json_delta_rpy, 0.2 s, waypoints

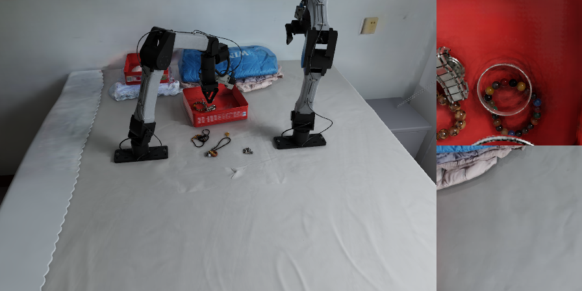R 277 -353 301, 47 2 -88, -1 -100 -2, 92. L 234 27 91, -1 0 -100, -100 -7 1, 48. Camera -1049 153 856, 78 -10 -62, -13 -99 0

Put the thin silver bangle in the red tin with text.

{"right": {"position": {"x": 0.0, "y": 0.0, "z": 0.2}}, "left": {"position": {"x": 14.7, "y": 12.2, "z": -29.6}, "rotation": {"roll": 0.0, "pitch": -0.9, "yaw": -0.7}, "grip": 0.45}}
